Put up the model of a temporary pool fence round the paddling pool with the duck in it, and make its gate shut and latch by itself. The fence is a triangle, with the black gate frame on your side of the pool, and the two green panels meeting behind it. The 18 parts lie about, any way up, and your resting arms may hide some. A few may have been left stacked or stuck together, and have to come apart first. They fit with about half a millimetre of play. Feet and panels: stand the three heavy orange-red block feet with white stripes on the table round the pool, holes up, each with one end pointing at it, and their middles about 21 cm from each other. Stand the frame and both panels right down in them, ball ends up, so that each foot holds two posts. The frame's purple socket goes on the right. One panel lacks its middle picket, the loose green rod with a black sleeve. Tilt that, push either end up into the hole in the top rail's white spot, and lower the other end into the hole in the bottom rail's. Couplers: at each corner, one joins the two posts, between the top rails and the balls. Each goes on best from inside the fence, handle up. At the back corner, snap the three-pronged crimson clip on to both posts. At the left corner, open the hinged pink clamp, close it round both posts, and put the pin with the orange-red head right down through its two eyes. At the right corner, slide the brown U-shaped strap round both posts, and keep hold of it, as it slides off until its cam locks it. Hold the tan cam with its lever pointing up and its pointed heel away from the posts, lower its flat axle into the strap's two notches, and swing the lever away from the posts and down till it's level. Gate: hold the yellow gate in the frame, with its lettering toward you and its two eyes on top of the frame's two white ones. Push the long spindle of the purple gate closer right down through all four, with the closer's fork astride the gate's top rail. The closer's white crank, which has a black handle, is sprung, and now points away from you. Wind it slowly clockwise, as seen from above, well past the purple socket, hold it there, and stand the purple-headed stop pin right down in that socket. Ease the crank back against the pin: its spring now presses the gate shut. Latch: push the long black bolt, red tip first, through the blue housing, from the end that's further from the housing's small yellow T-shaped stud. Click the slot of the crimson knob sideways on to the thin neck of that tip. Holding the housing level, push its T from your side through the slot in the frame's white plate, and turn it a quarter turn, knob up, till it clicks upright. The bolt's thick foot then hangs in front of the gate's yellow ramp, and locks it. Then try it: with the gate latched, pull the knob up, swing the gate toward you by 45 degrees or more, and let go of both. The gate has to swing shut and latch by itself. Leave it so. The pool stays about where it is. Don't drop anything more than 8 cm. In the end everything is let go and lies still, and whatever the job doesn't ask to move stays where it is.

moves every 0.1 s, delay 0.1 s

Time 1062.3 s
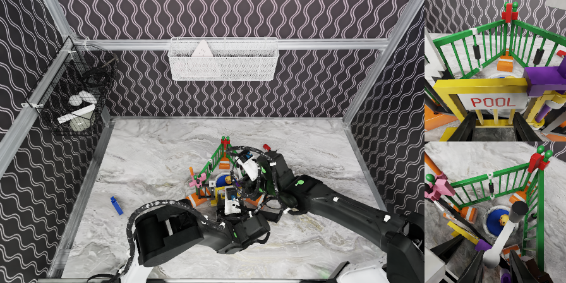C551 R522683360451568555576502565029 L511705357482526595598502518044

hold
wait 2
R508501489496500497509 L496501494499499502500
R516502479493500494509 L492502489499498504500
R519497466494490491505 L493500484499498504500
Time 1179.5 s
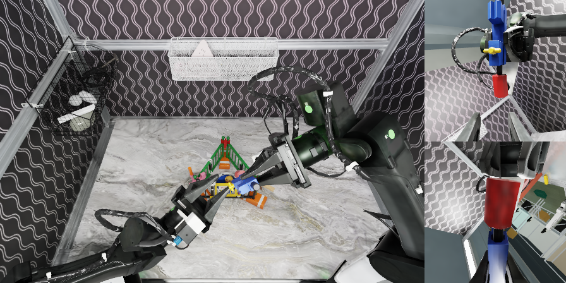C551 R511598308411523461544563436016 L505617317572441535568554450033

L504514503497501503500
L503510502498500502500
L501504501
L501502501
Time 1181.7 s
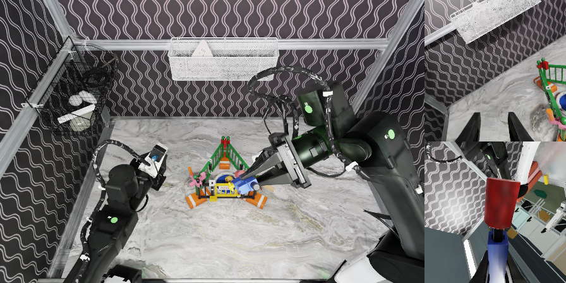C551 R511599308411523461544563436016 L454654365521522595588538472033

L440488493493478494500
L465484494499487496500
L484484495501494498500
L499487497
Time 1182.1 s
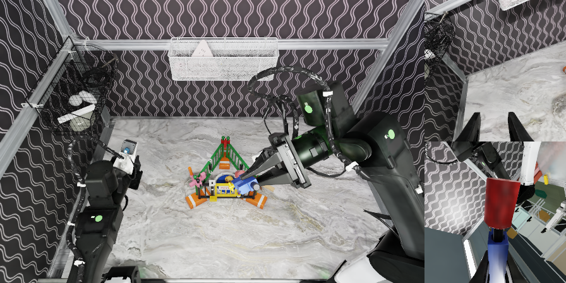C551 R511599308411523461544563436016 L439654364503529596593533487033

L501487498
L502485499504501499500
L501484499504501500500
L502485499504501500500
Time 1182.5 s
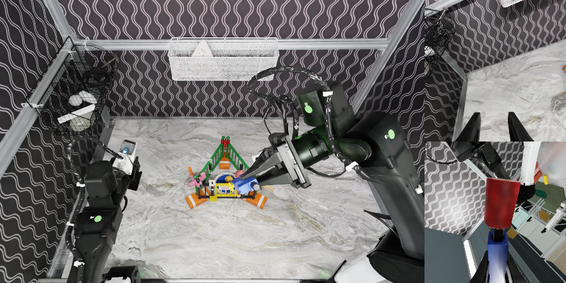C551 R511599308411523461544563436016 L439654364502530595594532487033

L501489499503501500500
L501496499
hold
hold
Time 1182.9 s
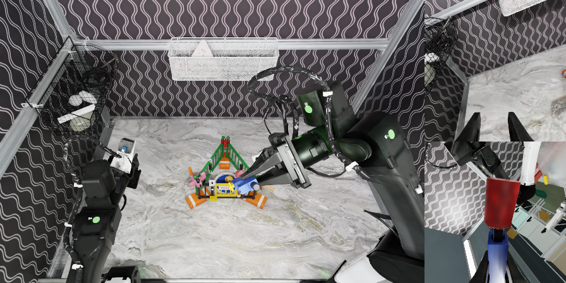C551 R511599308411523461544563436016 L439650364503527596594533488033

hold
hold
R485512522523504502490
R470524545545509504490
R456533566565511505490
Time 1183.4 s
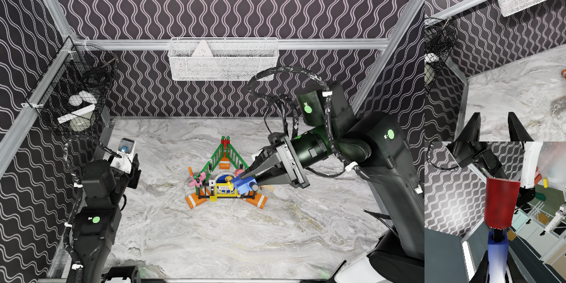C551 R509601311410528467543571444016 L439650364504527596594533487033

R449536580576512504490
R451531580578510503490
R454527575576508501490
R459522568573507498490
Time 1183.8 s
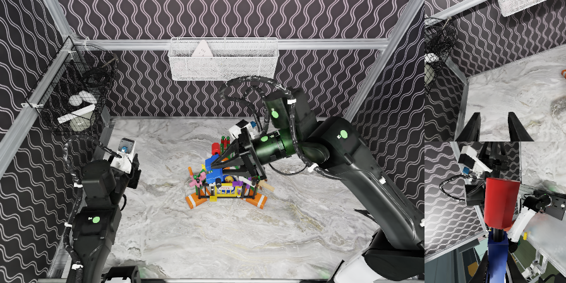C551 R497616328410543492543589487016 L439650364504527596594533487033

R461518564571507496490
R464516560569507493490
R467514558568507491490
R472511555567508488490
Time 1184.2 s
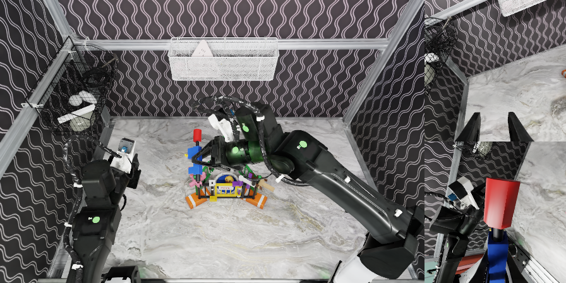C551 R486629343415548521552576538016 L439650364504527596594533487033

R476508552566509486490
R481505546564511483490
R485503542563512482490
R491501536560514479490 L504513496494504504500
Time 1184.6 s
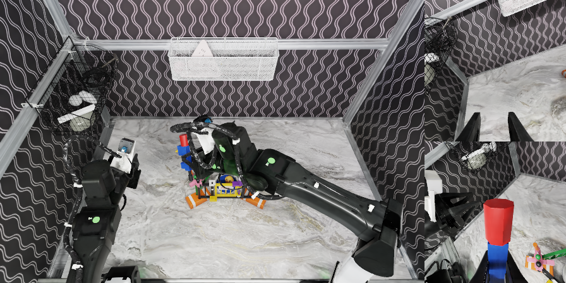C551 R477642355427543553566525571016 L439650364504527596594533487033

R496501532558516477490 L508525492489508508500
R503499525555518474490 L520527495482519516500
R510498519552520472490 L530524499478527522500
R518498512548523470490 L540512505478536526500
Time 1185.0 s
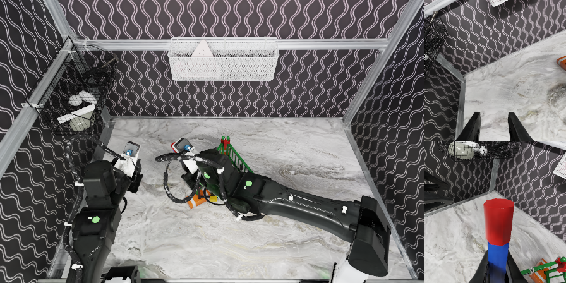C551 R476652359444531577570468564016 L442656362511539591587540473033

R524498507545526470490 L545507507479542528500
R531503498539528469490 L550506503481547526500
R536508491534529468490 L550506498482550525500
R542515483528529468490 L551507494484553521500
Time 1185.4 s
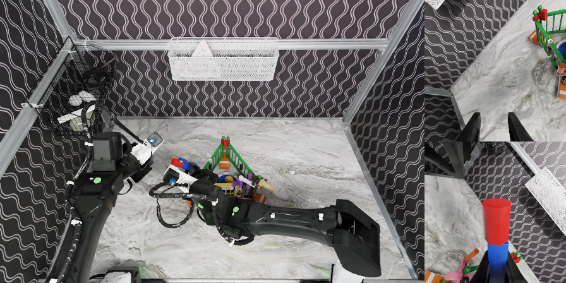C551 R482660356467515593556423531016 L454656368531561573556551434033

R545522478523529469490 L551509491485555518500
R546525475518526471490 L552508496490554515500
R544526473514523474490 L552503502496552511500
R536534480509515474490 L553508514501543507500
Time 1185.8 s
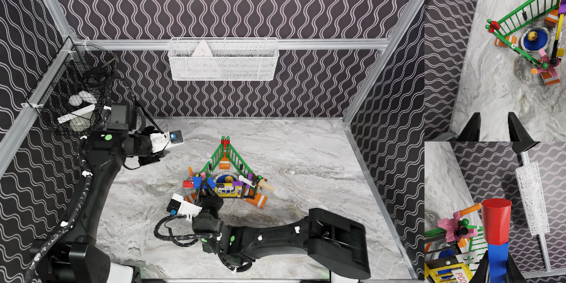C551 R493674348489503599524403506016 L468656373549573547508550414033

R528543487506509474490 L552513524504534505500
R522533504503508482490 L542530505498523503500
R518520517502509490490 L532540486492516502500
R511500517502508500490 L519530479491509500500
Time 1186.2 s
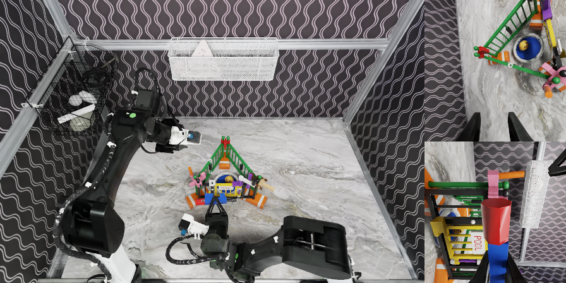C551 R499689345496503600495400502016 L480663378556576533482550415033

R508493513502506505490 L512516484494506499500
R503492506502504505490 L509502492498504498500
R500493502502503505490 L508500493498504498500
R500493502502502505490 L508501492498504498500
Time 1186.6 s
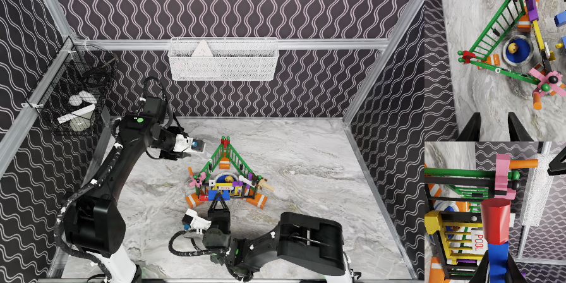C551 R502688348500502600495400502016 L481667376556577530480547414033

R500493502502502505490 L508501491497504498500
R499495502501502504490 L507502492497503499500
R500496502501502503490 L505502493497502499500
R500498501 L502502495
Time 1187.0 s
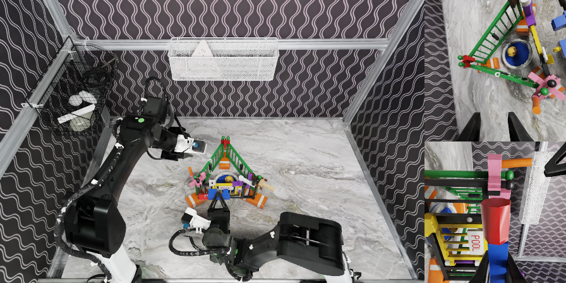C551 R501686349501501600499400501016 L483666374558577527478547415033

L500502497
L499502498
L499502499
hold
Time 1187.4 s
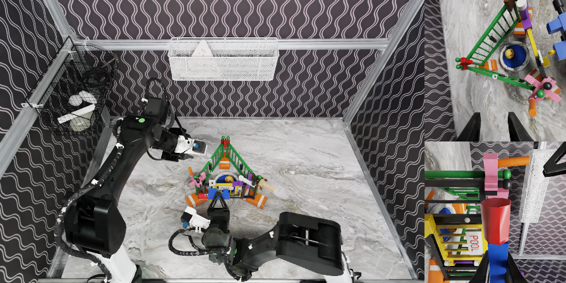C551 R502687349502500600499400500016 L483667374559577526478546414033

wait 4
R499501502
R498502504499500499490
R497501505499500500490
R497500505
R498501504
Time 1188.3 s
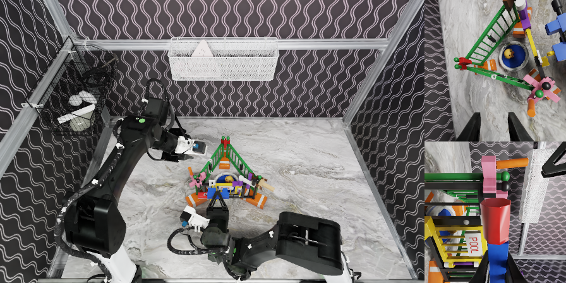C551 R501686349502500600501400500016 L483667373558577526478546414033

R499502503
R498502501
R498502501
R498502501
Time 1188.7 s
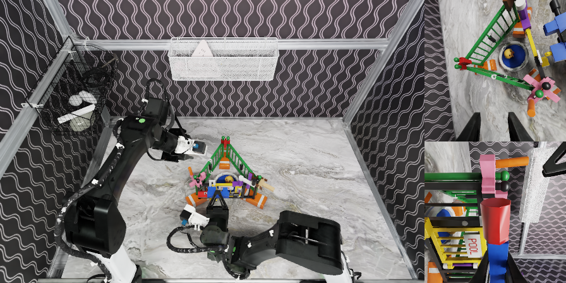C551 R501686350503501600500400501016 L483667373558577526478546414033

R498502501
R498502501
hold
hold
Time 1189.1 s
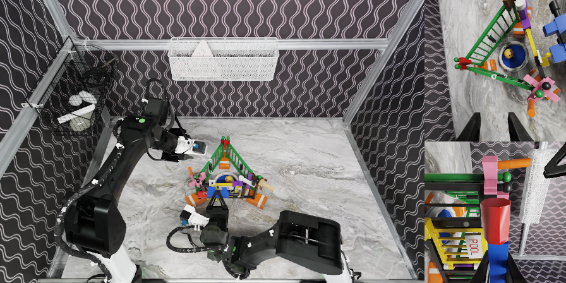C551 R501686350502501600500400501016 L483667373558577526478546414033

hold
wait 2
R500499502
R500499504
R500500506
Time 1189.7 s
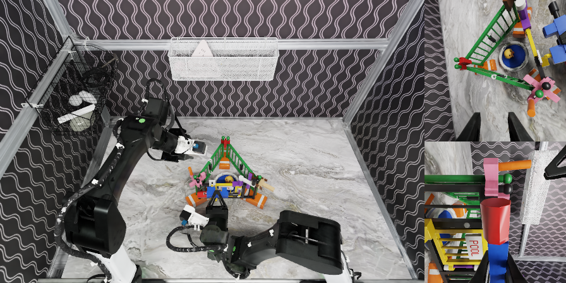C551 R501687350502501600500400501016 L483667373558577526478546414033

R500500506
R500501505
R500501505
R500500505
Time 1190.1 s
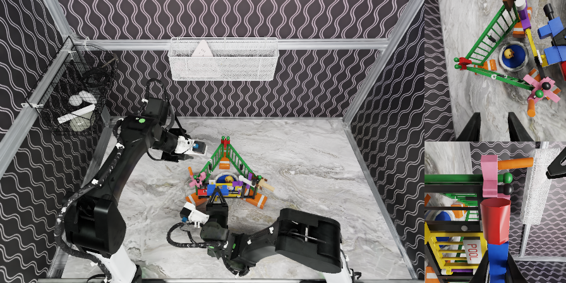C551 R501687352502501600500400501016 L483667373558577526478546414033

R500500505
R500500503
hold
hold
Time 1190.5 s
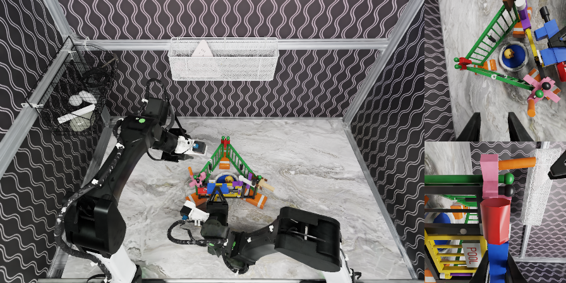C551 R501687354502502600500400502016 L483667373558577526478546414033

hold
R500499501500500503490
R500499503500500506490
R500499502500500514490
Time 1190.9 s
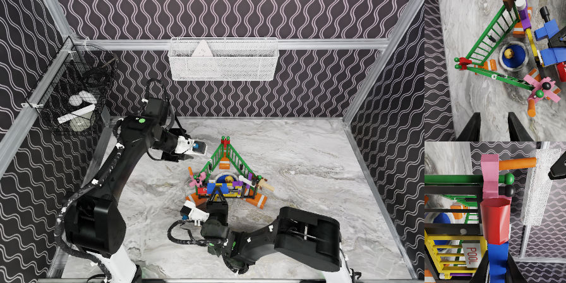C551 R501687354502502600500400502016 L483667373558577526478546414033

R499499502500500520490
R499502500500500526490
R500503499500501530490
R499504499500501533490
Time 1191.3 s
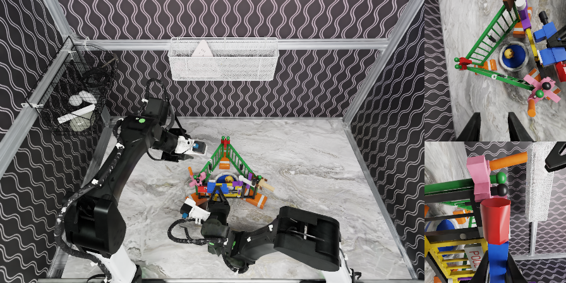C551 R501687354501502600520402502016 L483667373558577526478546414033

R498505498500501534490
R498505498500501535490
R498505498500502535490
R498504499500502535490
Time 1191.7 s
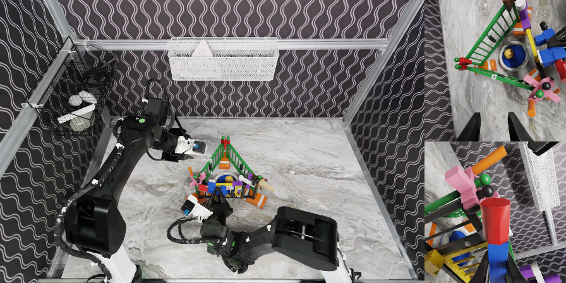C551 R500688354502502600549413501016 L483667373558577526478546414033

R498504499499502535490
R498503499499501536490
R498503499500501536490
R497503499500501535490
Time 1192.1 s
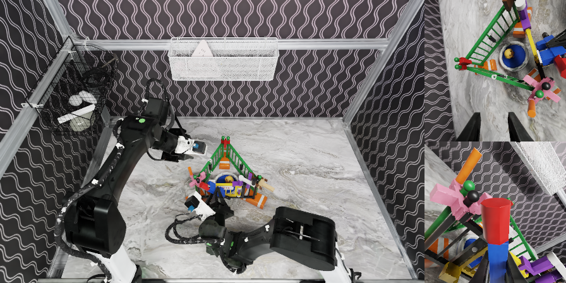C551 R500689354502503600575434501016 L483667373558577526478546414033

R497502499500501535490
R497502499500501532490
R497503499500501529490
R498502499500501525490
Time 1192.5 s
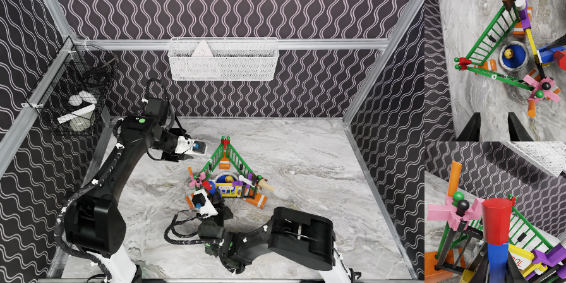C551 R499690354502503600591459500016 L483667373558577526478546414033

R498502499500501521490
R499502499500501516490
R499502499500501512490
R500502499500501508490
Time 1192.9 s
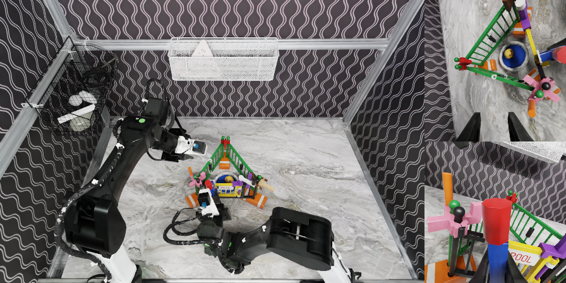C551 R498690354502503600597475499016 L483667373558577526478546414033

R500502499500500505490
R500502499
R500502499
R500502499
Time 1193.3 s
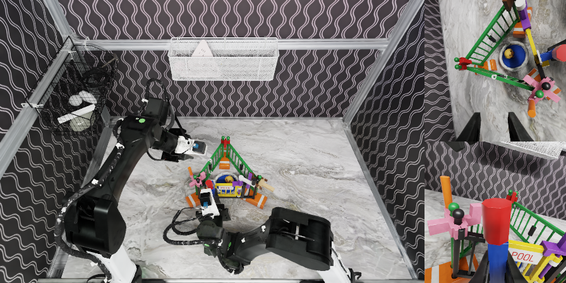C551 R498690354502503600598478499016 L483667373558577526478546414033

R501502499
R501502499
R501501499
R501501499
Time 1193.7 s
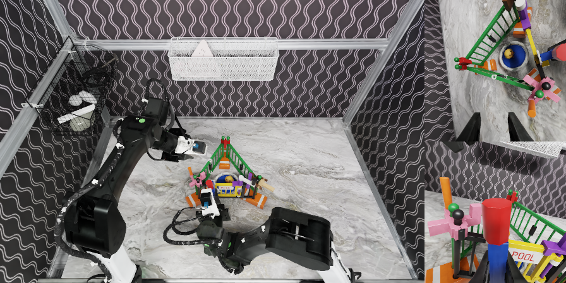C551 R498690354501503600598480499016 L483667373558577526478546414033

R501502499
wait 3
R501502499499501503490
R500502499499502506490
R500501500499502509490
R499500500499502509490
R499500500499502509490
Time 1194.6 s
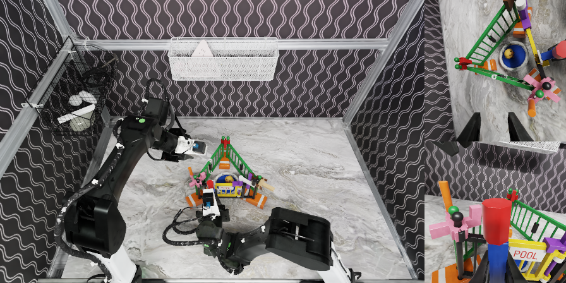C551 R498690354501503600599490499016 L483667373558577526478546414033

R499500500499502509490
R499500500500502507490
R499500500500502506490
R500500500500502503490
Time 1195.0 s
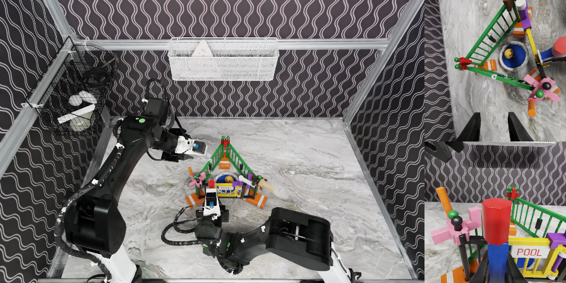C551 R498690354501504600600499499016 L483667373558577526478546414033

hold
hold
hold
R500500501500502499514
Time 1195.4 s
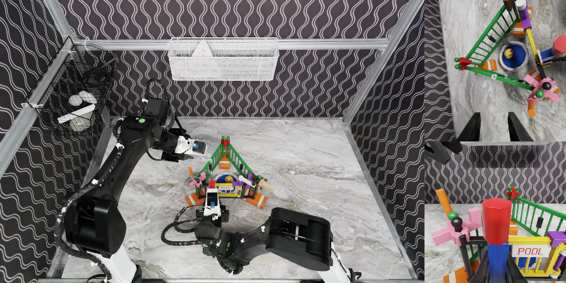C551 R497690354502504600600501498016 L483667373558577526478546414033

R500500501500502499514
R500500501500501499511
R500498500
R500497500
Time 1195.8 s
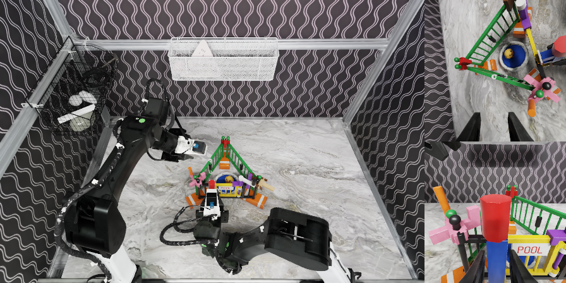C551 R498691354503504600600500497028 L483667373558577526478546414033

R499497500
R499497500
R499497500
R500497500
R500497500
R500498500
R500498500
R500498500
R500498500
R500498500
R500498500
R500498500
R500498500
R500498500
R504500491500502500500 L508493477487503496500
R508501482499505499500 L516486454474507491500
R505506473498502496500 L524493446465508487500
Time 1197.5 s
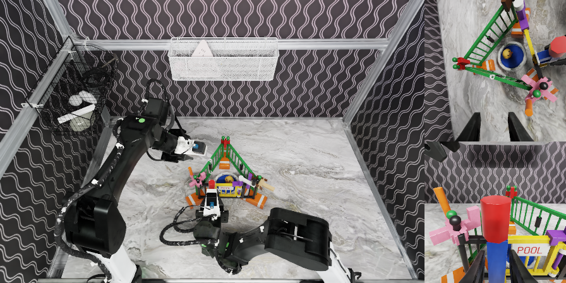C551 R498691353504504600600500496028 L483666371559578523478543412033

R502511468497499492500 L530507446460508484500
R505521469492493485500 L528527455462505488500
R509528472488488478500 L524535464466503492500
R513511477486479490500 L518528471475501496500
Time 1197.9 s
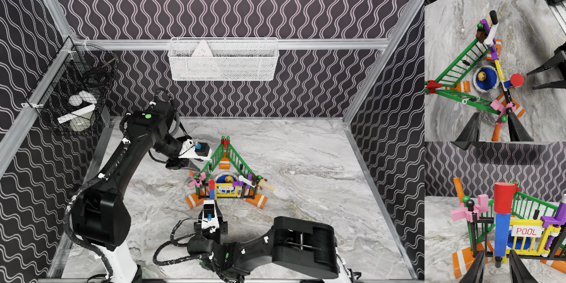C551 R497693343498509600600491503028 L490670358567574493474515405033

R512493480485471505500 L515518477482501497500
R514497499486473511500 L511507484488500497500
R511508518488478512500 L508502490491500497500
R509524529491485506500 L505501493493499497500
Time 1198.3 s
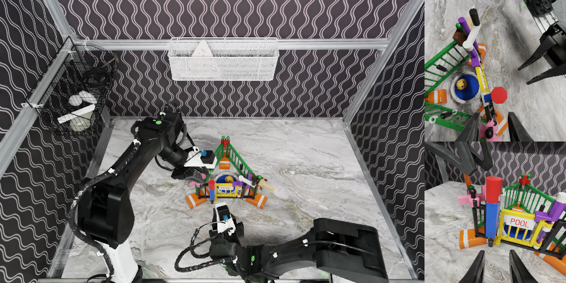C551 R503691340476520595597497525028 L493674353567573485473505404033

R507530526494487501500 L505501494494500497500
R499526522496491499500 L505501494494500497500
R496525523497494498500 L505500495494500497500
R495521522498497497500 L504500495494500498500
